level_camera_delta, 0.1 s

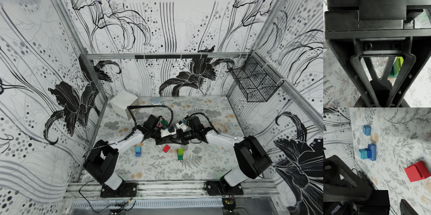R 66 781 372, -86 51 -4, 51 86 1, 59. L 46 770 372, 77 63 1, 3 -2 -100, 31. Camera 906, -1 77 64, 100 1 0

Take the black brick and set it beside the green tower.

R500499502500500500501 L500500500500500500469
